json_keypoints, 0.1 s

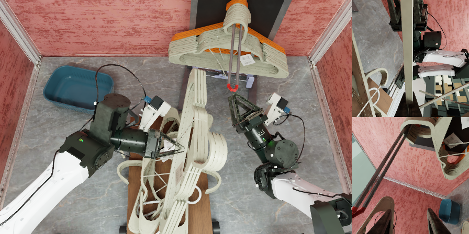R 382 -157 279, 81 51 30, 35 0 -94, 50. L 242 -5 279, -6 -95 -31, -40 -27 88, 4. Camera 10 7 913, 45 -1 -89, -1 -100 1
{"right": {"points": [285.4, -218.6, 243.8, 370.0, -157.0, 312.2, 394.2, -157.1, 246.4]}, "left": {"points": [249.4, 108.8, 316.7, 237.6, -8.2, 289.9, 247.2, -1.8, 268.5]}}

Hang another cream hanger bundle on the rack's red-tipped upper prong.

{"right": {"points": [268.4, -221.6, 242.1, 335.1, -133.1, 299.7, 358.9, -135.8, 234.8]}, "left": {"points": [255.1, 107.4, 325.6, 233.1, -10.1, 311.8, 243.6, -8.4, 294.9]}}
